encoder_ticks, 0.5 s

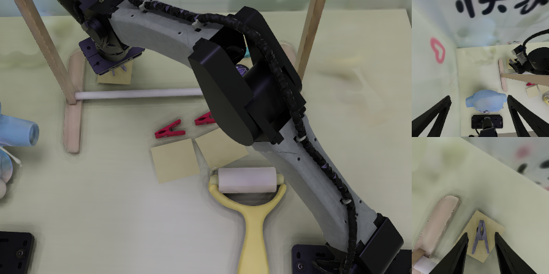R joints 51 144 122 -43 7 14, 384 129 27, 36 24 -90, 58 -82 1, 45. L joints 12 76 99 -84 6 11, 274 351 322, 49 0 -87, -1 -100 -1, 93. Camera -100 -87 703, 43 3 -90, 5 -100 -1
2627,3687,3431,1558,2129,2206,45,2189,2915,3171,1097,2117,2176,93

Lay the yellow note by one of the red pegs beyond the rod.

2627,3633,3446,1495,2127,2202,46,2189,2915,3171,1097,2117,2176,93
